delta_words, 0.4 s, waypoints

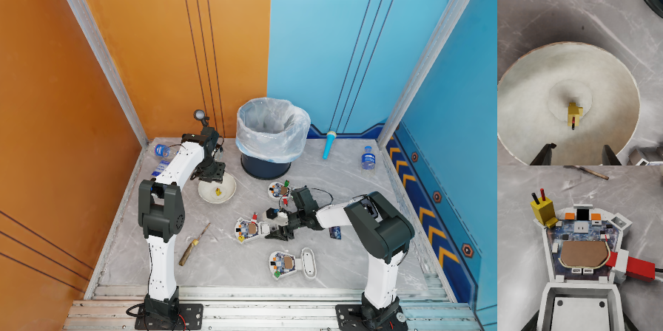R 59 869 402, -84 54 -4, -5 0 100, 54. L -137 782 566, 13 98 13, 98 -11 -18, 39. Camera 882, -1 77 63, 100 1 0

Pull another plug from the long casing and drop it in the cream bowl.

R right 16 down 24 near 9 tipnear 3 cw 2 tipright 6 close 41 L right 8 up 33 near 27 tipnear 1 ccw 12 tipright 1 open 1
